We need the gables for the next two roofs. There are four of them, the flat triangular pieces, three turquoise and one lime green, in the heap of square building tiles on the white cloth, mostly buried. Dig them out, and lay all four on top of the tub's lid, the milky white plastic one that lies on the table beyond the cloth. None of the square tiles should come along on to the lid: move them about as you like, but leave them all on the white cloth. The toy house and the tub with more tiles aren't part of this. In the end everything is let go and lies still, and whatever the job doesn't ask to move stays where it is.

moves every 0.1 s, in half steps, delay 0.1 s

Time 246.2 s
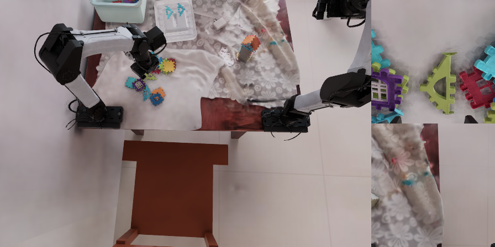C575 R616657385503589546600499497095 L455722362497600498568504573053

L500494500
L501494502
L501496502
L501496502
L501496502
L501496502
L501496502
L522494497503498497500
L542492494504496494500
L551514482503494497500
L552536478499492498500
L537552489500492500500
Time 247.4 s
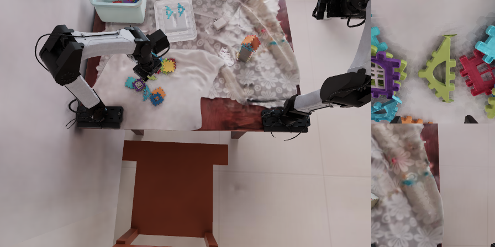C575 R616657385503589546600499497095 L459722359497600498568503573053

L523558498500492500500
L514550504501494497500
L513540506
L506520517502498495500
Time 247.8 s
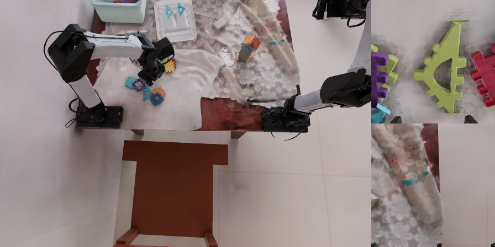C575 R616657385503589546600499497095 L461729357496600498566504575053

L497502527504498492500
L480500533504500494500
L469500538502500495500
L469498538502504495500
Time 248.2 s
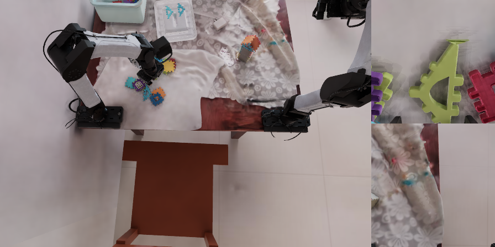C575 R616657385503589546600499497095 L459730360497600498564503577053

L474498534502506495500
L484512520501508497500
L493524509498506501500
L501522504498506501495
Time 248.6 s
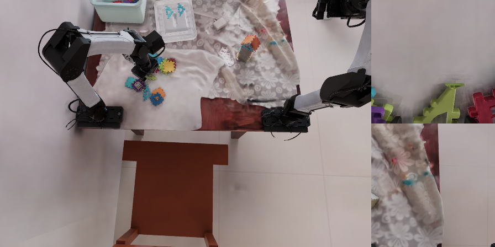C575 R616657385503589546600499497095 L454730364498600499564502576053

L501520504498504501495
L501520504498504501494
L500518500496504501494
L500518500496504501494
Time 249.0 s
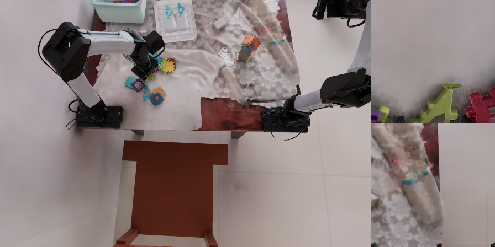C575 R616657385503589546600499497095 L454730364498600499565502576045

L500518500496502501494
L500520500496502501494
L500518500496502501494
L500518500496502501494
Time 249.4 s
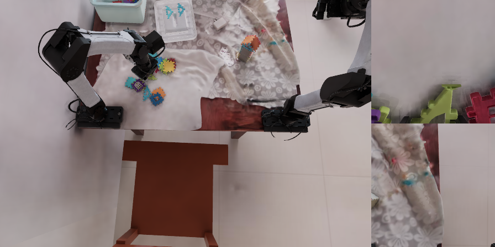C575 R616657385503589546600499497095 L454730364498600499565502576038

L500518500496502501494
L500520500496502501494
L500518500496502501494
L500518500496502501494
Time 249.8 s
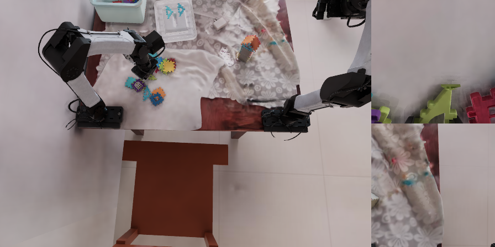C575 R616657385503589546600499497095 L454730364498600499565502576031

L500518500496502501495
L500518500496502501495
L501484502498502501507
L503450503499502498500
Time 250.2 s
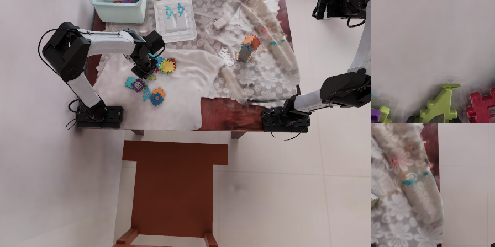C575 R616657385503589546600499497095 L454730364498600499565502576031

L501408502
L501370502
L497372499
L490396491
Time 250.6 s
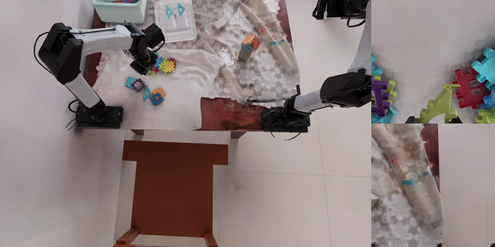C575 R616657385503589546600499497095 L456716366500600502566499575031

L484458484493500505500
L487502488492500507500
L494508494495500504500
L497508497
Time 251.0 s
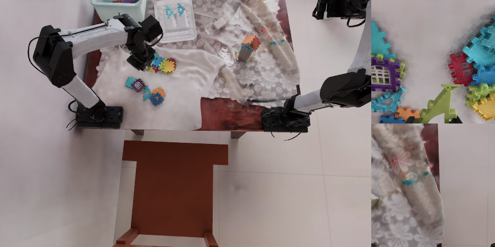C575 R616657385503589546600499497095 L454713365498600499566502575031

hold
hold
hold
L512490521503506497500
L522484545504512494500
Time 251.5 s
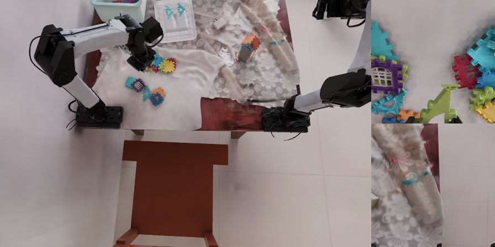C575 R616657385503589546600499497095 L454713365497600498566503575031

L540480590510528492500
L553476628513542489500
L554478642514554493500
L550482646513562495500
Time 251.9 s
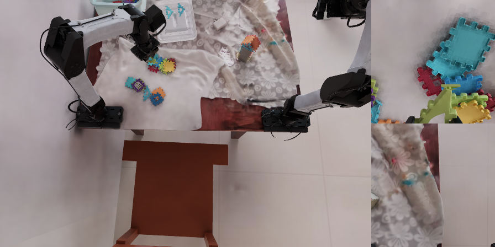C575 R616657385503589546600499497095 L460712382500600502576498565031

L553480647514568497500
L554480651516570497500
L555480652518570498500
L554482651519570500500
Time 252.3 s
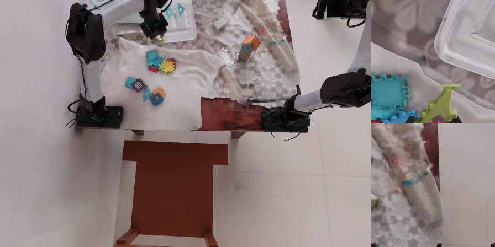C575 R616657385503589546600499497095 L469711408505599510591492539031

L548502632515562501500
L541522611511554502500
L524554568505536502500
L518572540503522501500
